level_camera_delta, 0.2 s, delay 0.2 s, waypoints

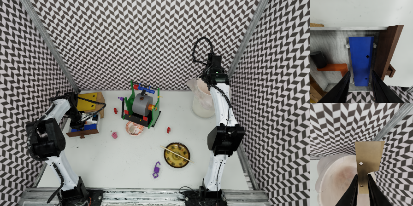R 333 555 658, 45 51 74, 87 -43 -23, 21. L -454 806 477, 0 100 0, 15 0 -99, 48. Camera 887, -1 78 63, 100 1 0

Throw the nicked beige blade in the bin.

R502495497501499499496 L500501500500500500499
